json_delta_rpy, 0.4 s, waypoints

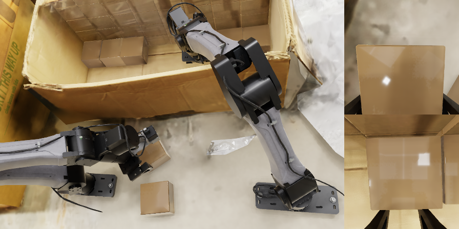R 441 -46 58, 41 1 -91, 1 -100 0, 43. L 93 123 46, 19 -26 -95, -81 -58 0, 92. Camera -115 -204 853, 38 27 -88, 10 -96 -25

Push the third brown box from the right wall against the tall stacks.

{"right": {"position": {"x": 6.4, "y": -2.3, "z": -12.1}, "rotation": {"roll": -0.3, "pitch": -0.1, "yaw": 0.0}, "grip": 0.46}, "left": {"position": {"x": -0.6, "y": -0.3, "z": -0.2}, "rotation": {"roll": -0.3, "pitch": -0.1, "yaw": 0.0}}}
